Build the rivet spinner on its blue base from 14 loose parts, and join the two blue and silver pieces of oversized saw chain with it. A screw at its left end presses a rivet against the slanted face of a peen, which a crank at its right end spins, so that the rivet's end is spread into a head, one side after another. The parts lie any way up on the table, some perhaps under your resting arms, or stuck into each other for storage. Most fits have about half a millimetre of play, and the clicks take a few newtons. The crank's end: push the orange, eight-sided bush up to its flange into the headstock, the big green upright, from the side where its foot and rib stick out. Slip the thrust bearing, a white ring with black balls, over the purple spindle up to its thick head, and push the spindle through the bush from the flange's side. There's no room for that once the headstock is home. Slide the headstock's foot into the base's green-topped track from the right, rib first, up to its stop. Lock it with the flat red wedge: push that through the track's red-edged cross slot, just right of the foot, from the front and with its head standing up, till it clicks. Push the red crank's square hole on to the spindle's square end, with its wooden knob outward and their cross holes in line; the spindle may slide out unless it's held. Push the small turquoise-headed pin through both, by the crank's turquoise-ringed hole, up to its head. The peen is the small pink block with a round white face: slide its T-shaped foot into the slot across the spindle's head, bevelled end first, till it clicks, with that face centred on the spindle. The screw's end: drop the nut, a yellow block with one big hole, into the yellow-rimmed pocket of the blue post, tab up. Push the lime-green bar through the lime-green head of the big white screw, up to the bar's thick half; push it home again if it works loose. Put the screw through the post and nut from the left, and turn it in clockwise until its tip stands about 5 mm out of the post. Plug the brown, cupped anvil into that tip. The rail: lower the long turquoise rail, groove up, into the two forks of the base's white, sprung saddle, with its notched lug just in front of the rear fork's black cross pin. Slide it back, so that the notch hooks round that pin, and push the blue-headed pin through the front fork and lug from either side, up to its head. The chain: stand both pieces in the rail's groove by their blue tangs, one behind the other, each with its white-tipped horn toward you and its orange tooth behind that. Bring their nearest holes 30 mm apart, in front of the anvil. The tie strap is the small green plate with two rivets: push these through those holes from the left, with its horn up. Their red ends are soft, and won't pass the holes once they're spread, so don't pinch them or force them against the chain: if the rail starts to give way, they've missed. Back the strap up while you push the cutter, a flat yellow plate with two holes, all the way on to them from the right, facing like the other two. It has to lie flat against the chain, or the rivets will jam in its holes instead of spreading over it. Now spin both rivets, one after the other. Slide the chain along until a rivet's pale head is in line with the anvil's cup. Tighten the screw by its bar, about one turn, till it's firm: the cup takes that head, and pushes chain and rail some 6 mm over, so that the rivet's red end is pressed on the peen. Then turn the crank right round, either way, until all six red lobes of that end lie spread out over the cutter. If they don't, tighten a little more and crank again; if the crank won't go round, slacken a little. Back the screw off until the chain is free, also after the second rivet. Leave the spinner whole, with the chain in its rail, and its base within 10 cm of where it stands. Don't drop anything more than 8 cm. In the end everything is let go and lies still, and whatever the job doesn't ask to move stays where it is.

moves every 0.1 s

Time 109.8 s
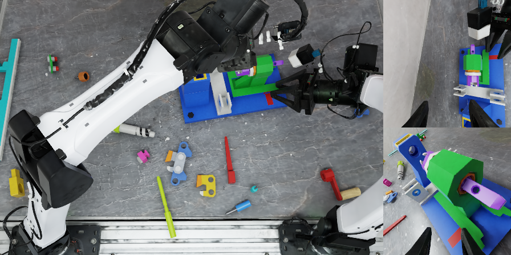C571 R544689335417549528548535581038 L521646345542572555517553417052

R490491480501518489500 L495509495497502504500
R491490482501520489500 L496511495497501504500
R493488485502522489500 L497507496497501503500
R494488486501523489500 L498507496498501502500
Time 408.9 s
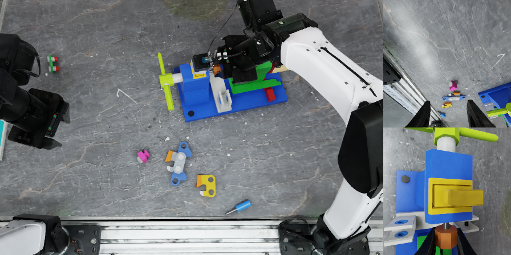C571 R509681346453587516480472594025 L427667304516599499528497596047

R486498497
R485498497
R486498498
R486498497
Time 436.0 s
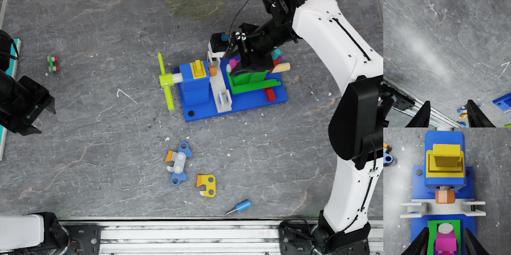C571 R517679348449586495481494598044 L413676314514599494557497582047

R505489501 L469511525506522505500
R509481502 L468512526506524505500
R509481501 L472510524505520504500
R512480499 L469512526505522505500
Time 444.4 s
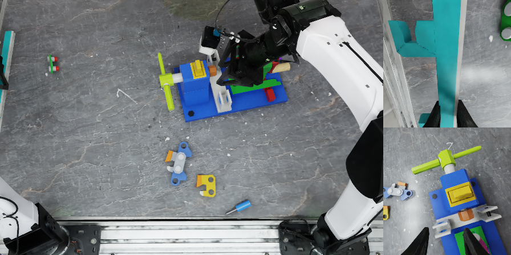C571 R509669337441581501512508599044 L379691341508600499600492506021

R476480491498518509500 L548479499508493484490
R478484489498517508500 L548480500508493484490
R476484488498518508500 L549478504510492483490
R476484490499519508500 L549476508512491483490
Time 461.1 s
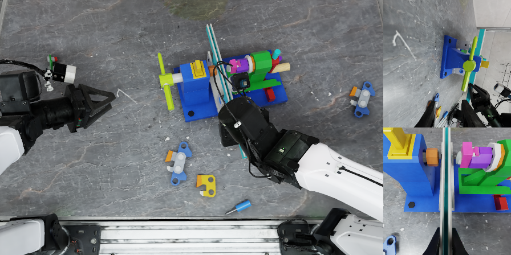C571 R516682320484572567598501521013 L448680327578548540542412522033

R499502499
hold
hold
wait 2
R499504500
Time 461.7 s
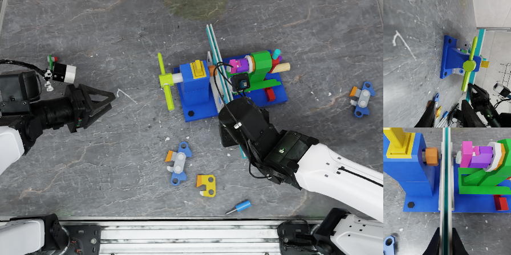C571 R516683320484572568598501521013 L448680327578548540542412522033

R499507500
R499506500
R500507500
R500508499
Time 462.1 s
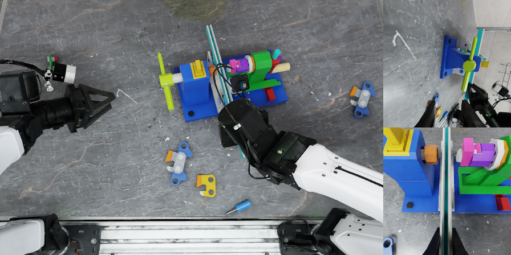C571 R516684320484571568598501521013 L448680327578548540542412522033

R500507499
R500508499
R500509499
R500508499
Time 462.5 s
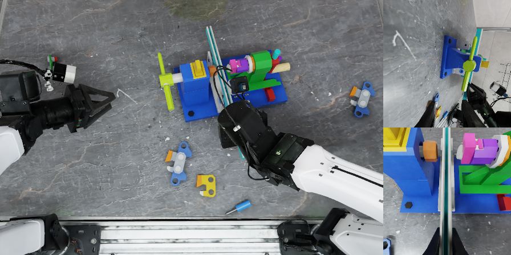C571 R516686320484571568598501521013 L448680327578548540542412522033

R500506499
R500504499
R500503499
R500502498
R500502499
R500502499
R500502499
R501502498
R501502498
R500502499
R501501499
R501501499
R501501499
R500501498
R500501498
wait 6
R501504499
R501507499
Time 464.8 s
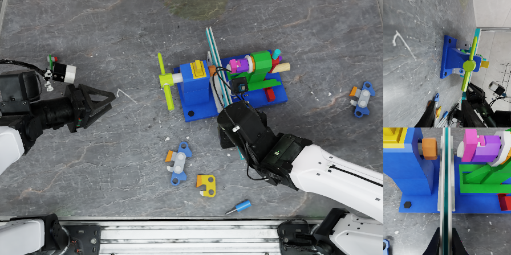C571 R516687321484571568598501521013 L448680327578548540542412522033

R501508499
R501511500
R501513500
R501513500498500499490
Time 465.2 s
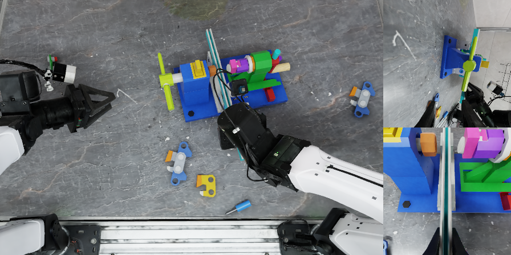C571 R516689320484571568598502521013 L448680327578548540542412522033

R501509500
R501508499
R500500500500500500490
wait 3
R500500503500500500506
R499500506
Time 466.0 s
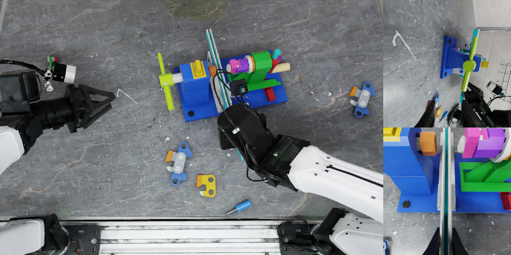C571 R516689320484571568598502521013 L448679327578548540542412522033

R498500508
R498500510
R497500513
R497499513499500499500
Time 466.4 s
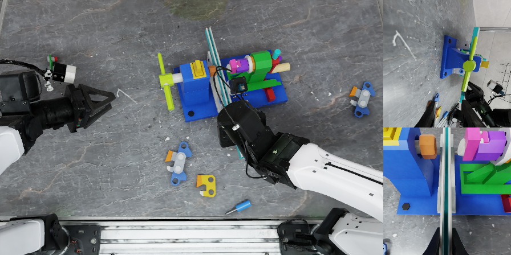C571 R516689322484571568598502521013 L448679327578548540542412522033

R497499513
R497500513
R497500513
R498500510
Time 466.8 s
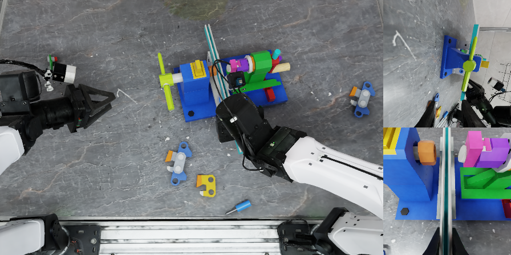C571 R515689324484572567598502521013 L448679327578548540542412522033

R499500507
R499500507
R499500507
R499500507
R499500507
R499500507
R499500507
R500500504
R501500500
R501500500500500500523
R501500500500500500523
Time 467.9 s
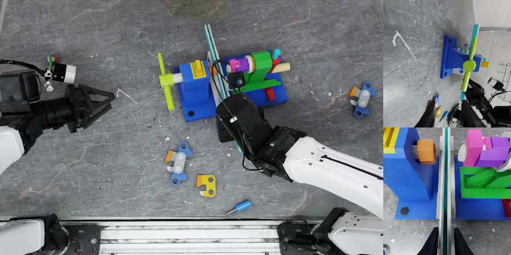C571 R516689324485573567598501521028 L448679327578548540542412522033

R501500501500500500514
R500498501
R499498502
R499498502
R499498502
R499498502
R501487491
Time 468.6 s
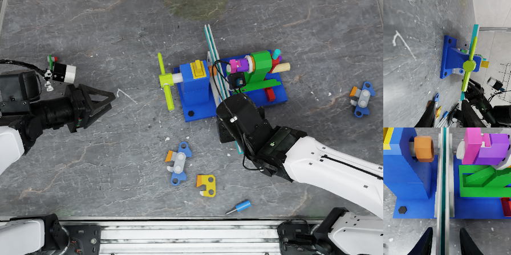C571 R516689324485573567598501521035 L448679327578548540542412522033

R503477480
R505473473500496499500
R506475470499492497500
R509487472497487492500
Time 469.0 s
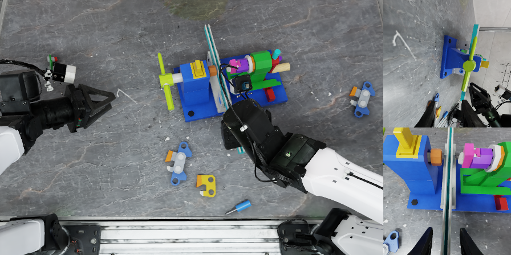C571 R517680318480571567597502526035 L448679327578548540542412522033

R509495472495482488500
R506499472494478487500
R504500471493475487500
R503499471493474487500
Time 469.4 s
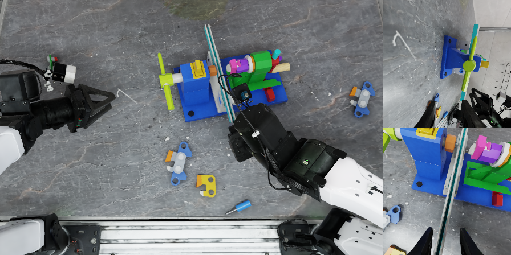C571 R519679310476577559589494544035 L448679327578548540542412522033

R503497472494474488500
R502494473495473489500
R501491475495473490500
R500490476495473490500
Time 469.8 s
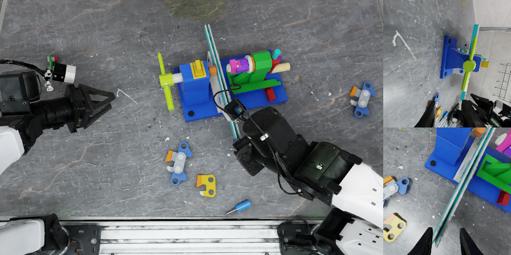C571 R521679303471583548574488566035 L448679327578548540542412522033

R500492476495473490500
R501495475495474490500
R503497475495474490500
R503499474495474490500
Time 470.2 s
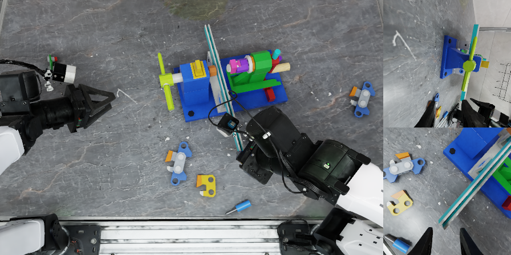C571 R522679296470588536555485582035 L448679327578548540542412522033

R503500473495473491500
R503503472495473491500
R503504471495473491500
R502507472495473491500
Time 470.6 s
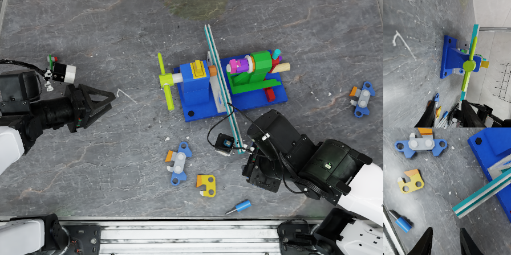C571 R524681290472593525532485593035 L448679327578548540542412522033

R502510471495473491500
R502514470494473491500
R504519470493473490500
R506523468492473489500
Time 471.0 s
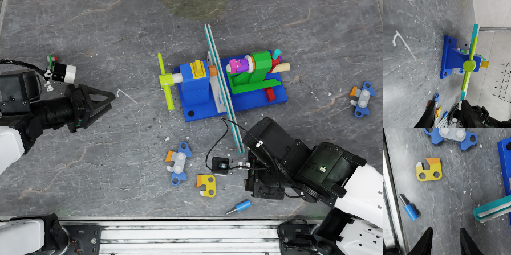C571 R524684284474595515507486599035 L448679327578548540542412522033

R507524468492473488500
R506521469493474489500
R506518473493477491500
R506515476493480492500
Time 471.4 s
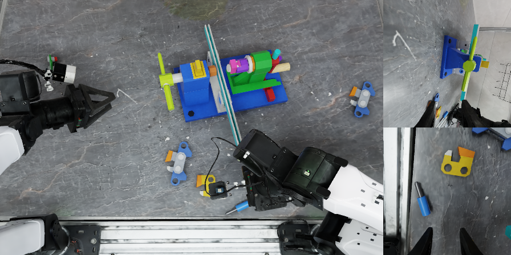C571 R525690277481598506483491598035 L448679327578548540542412522033

R505510481494486494500
R505509482495488494500
R506509483495490495500
R506510483495490494500
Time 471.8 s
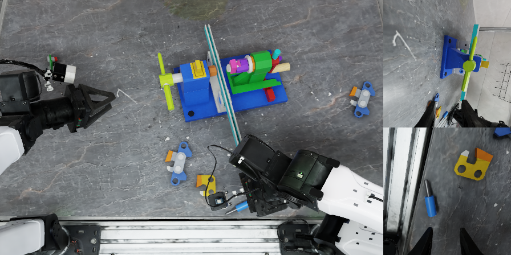C571 R525692275484599503472493596035 L448679327578548540542412522033

R507510483494491494500
R506509483494490494500
R506509483495490494500
R505506485495492495500
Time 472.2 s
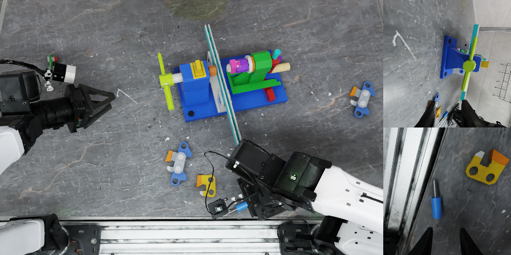C571 R526694272487599500464496593035 L448679327578548540542412522033

R505505488496495496500
R505503491496497497500
R505502491496498498500
R505502491496498498500
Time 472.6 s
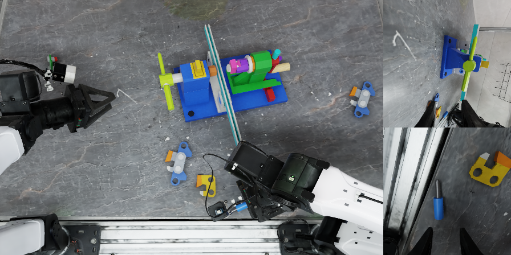C571 R526695272488599499462496593035 L448679327578548540542412522033

R505502491496498498500
R504502492496499498500
R504501494497499498500
R503501496
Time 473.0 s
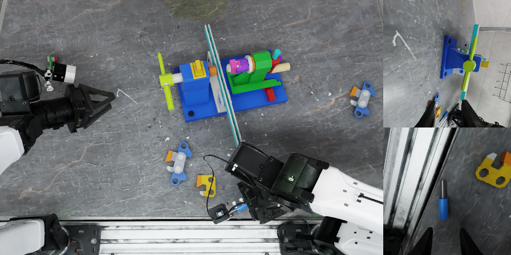C571 R527695270489599496462499592035 L448679327578548540542412522033

R502501497
hold
hold
hold
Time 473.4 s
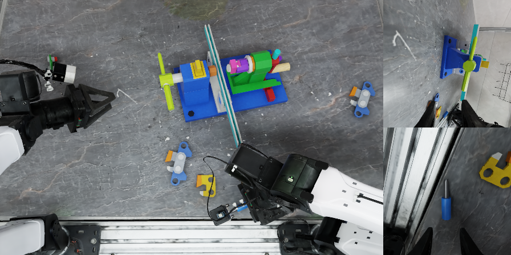C571 R527695270489599495461500592035 L448679327578548540542412522033

hold
R498508501
R497515500
R496518501
R493513502
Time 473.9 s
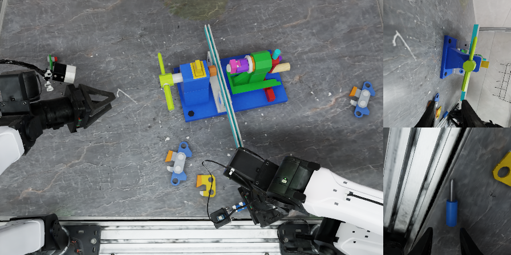C571 R528700268493600493460503592035 L448679327578548540542412522033

R491509505502500503500
R490508505503501503500
R492508504502501503500
R493508503502501503500
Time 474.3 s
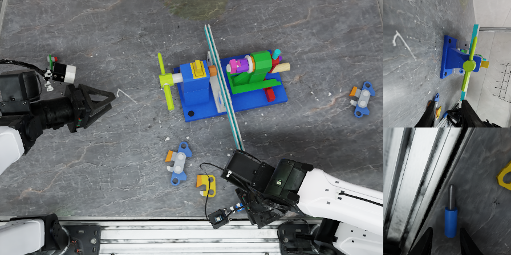C571 R527703268492599494459502591035 L448679327578548540542412522033

R493507504502501503500
R493506504502502502500
R493506504502502502500
R494503504502502502488
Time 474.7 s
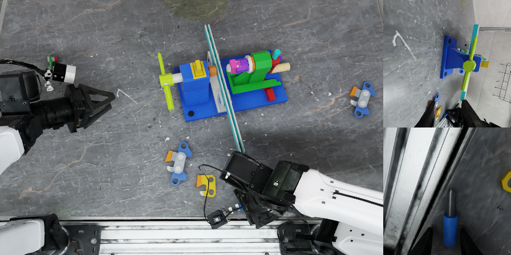C571 R527705268492599494459502591033 L448679327578548540542412522033

R495502504502502502488
R496500504502502502493
R496500504
R497500503
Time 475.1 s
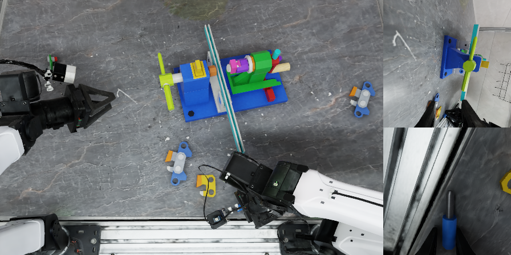C571 R526705269491599494459501591024 L448679327578548540542412522033

R497499503
R497499503501501501490
R498499503501501501490
R499499502501500500494
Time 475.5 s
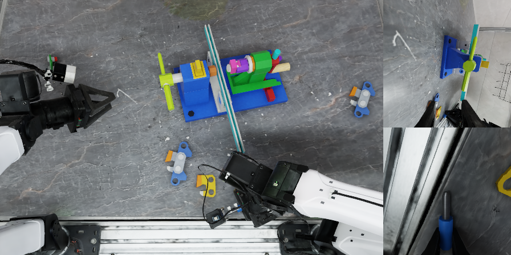C571 R526705269490599495460501592015 L448679327578548540542412522033

R499499502
hold
hold
R500500501501500500486
R500500501500500500486
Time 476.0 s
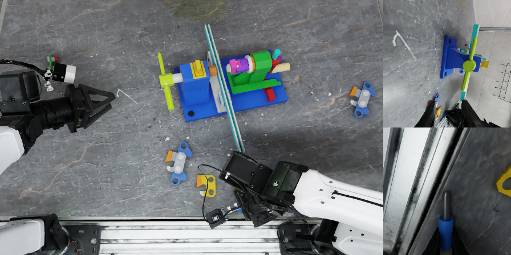C571 R526705269490599495460500592015 L448679327578548540542412522033

R500499501500500500487
R500499501500500500487
R500499501500500500487
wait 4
R499483501
R500466502
R501450511503501502490
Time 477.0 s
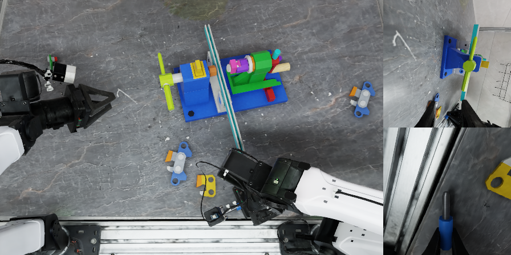C571 R524700270489599496460499592014 L448679327578548540542412522033

R506442519504501503490
R514448529505502502490
R518455535506501501490
R519472536506499501490
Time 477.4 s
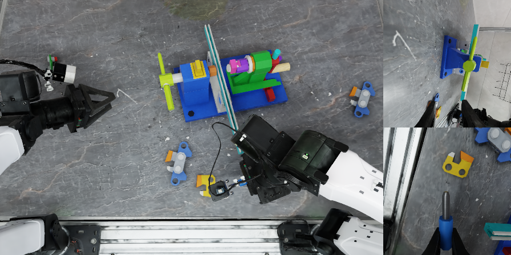C571 R525683282483598505467490594014 L448679327578548540542412522033

R516484537508498502490
R512492535508497503490
R508496538509497504490
R503496543510498505490
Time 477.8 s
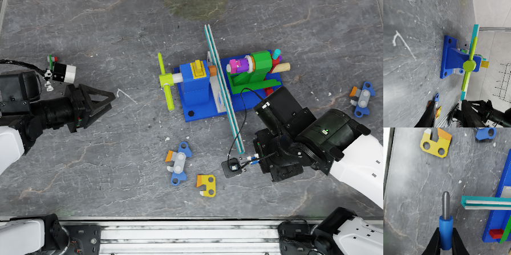C571 R531680293483598511470484594014 L448679327578548540542412522033

R500496546511498507490
R499495547512498508490
R498494549512498509490
R496493548512498509490
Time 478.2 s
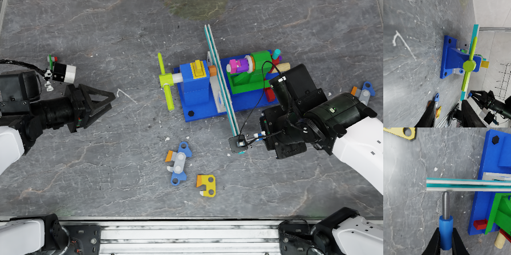C571 R535681307480596520474475593014 L448679327578548540542412522033

R496495550513498510490
R496496550513498510490
R496497549513498510490
R495504548513498510490
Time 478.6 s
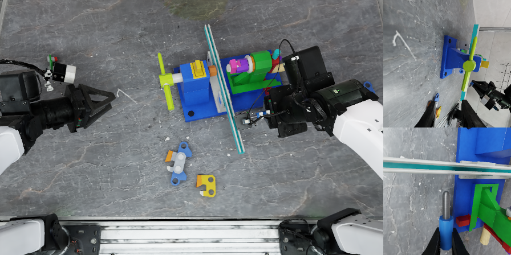C571 R537683320476593528478466591014 L448679327578548540542412522033

R494511546513498509490
R494515543512498509490
R493520534510498508490
R492520526509498507490
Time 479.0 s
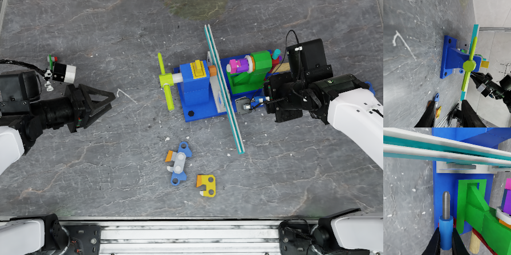C571 R537689331472589536480458589014 L448679327578548540542412522033

R491517521508498506490
R491512518507498506490
R493509516506498505490
R491506510505498505490
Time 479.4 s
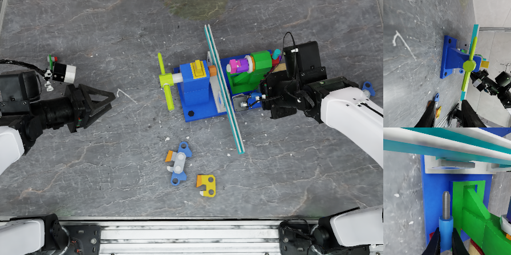C571 R536693336470587540481454587014 L448679327578548540542412522033

R489504504504498504490
R487502500502498504490
R486502499502498503490
R484502498501499503490
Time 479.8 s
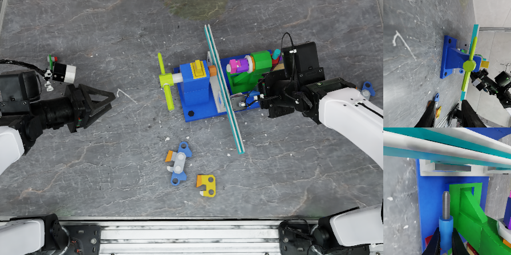C571 R535694337469585541481452585014 L448679327578548540542412522033

R486503498501499503490
R491504499
R495503500
R496503499
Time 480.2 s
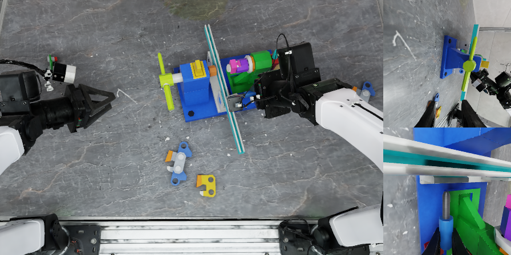C571 R533693337467585541480451585014 L448679327578548540542412522033

R496504499
R496504499
R496503499
R497502499
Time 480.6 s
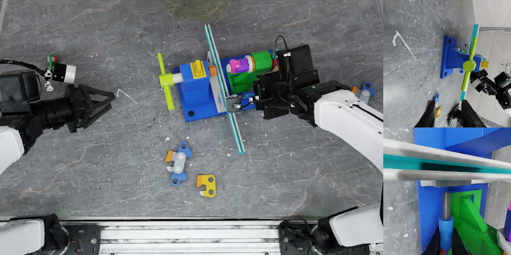C571 R532694337467585542481451585014 L448679327578548540542412522033

R498500500
hold
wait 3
R497501498
R495501498499500499490
